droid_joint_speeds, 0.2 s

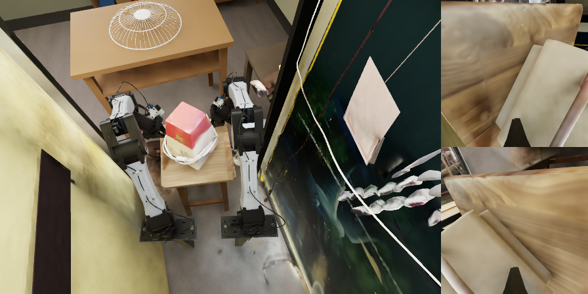R joints 4 138 116 -80 -39 1, 416 -15 57, -20 61 -76, -8 -79 -61, 0. L joints 19 130 101 -81 37 25, 376 171 59, -6 -66 -75, 3 -75 66, 0. Camera -133 -47 913, 46 -1 -89, -3 -100 -1

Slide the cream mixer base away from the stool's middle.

[0.00, -0.04, -0.10, 0.03, -0.03, 0.00, 1.00, -0.01, -0.02, -0.04, 0.00, -0.01, 0.00, 1.00]
